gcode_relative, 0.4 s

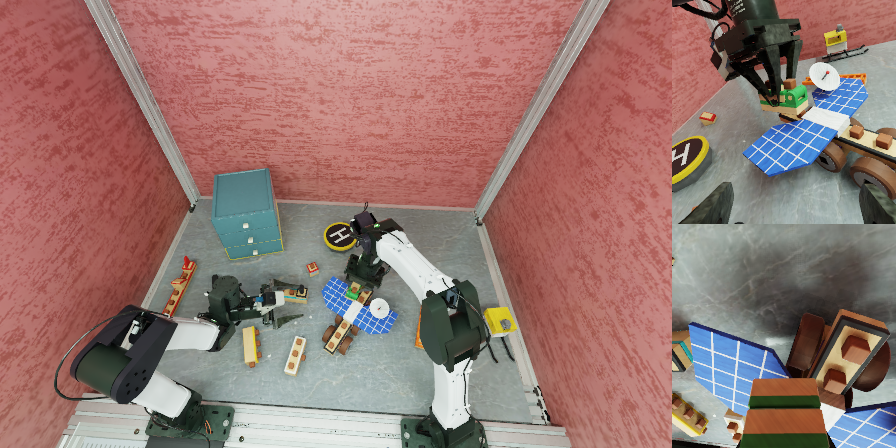R 334 -84 119, -7 26 -96, -27 -93 -24, 31. L 270 74 137, 27 -95 -14, -93 -22 -29, 77. Camera -78 -48 896, 63 3 -77, 6 -100 1

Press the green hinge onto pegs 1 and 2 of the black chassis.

T1 G91 G1 X5.6 Y-9.0 Z-4.9 A-3.3 B1.8 C-4.3 S0.0
T2 G91 G1 X0.0 Y0.0 Z-2.2 A0.1 B0.4 C0.0 S77.2
